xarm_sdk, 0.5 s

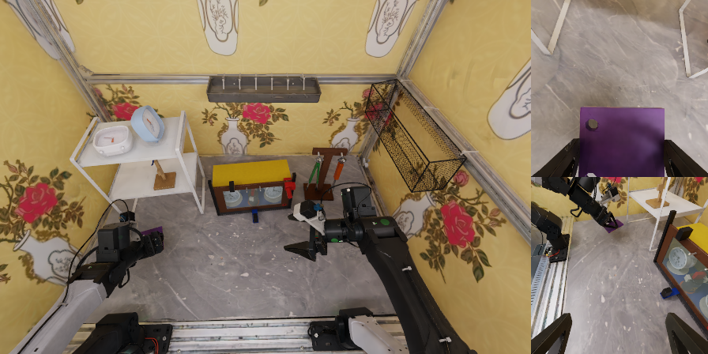R 209 -142 249, 17 89 -42, 98 -20 -2, 86. L 268 316 90, 69 3 -72, 21 -96 16, 77. Camera -63 -63 801, 65 -2 -76, -2 -100 1
right.set_servo_cartesian([208.7, -142.2, 248.8, -176.6, -65.4, 75.5])
right.set_gripper_position(795)
left.set_servo_cartesian([268.3, 315.7, 90.2, 167.1, -42.4, 20.9])
left.set_gripper_position(708)

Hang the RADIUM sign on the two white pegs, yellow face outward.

right.set_servo_cartesian([201.9, -124.5, 266.3, -172.8, -66.7, 87.3])
right.set_gripper_position(850)
left.set_servo_cartesian([299.9, 211.4, 134.9, 174.2, -58.0, -25.5])
left.set_gripper_position(663)
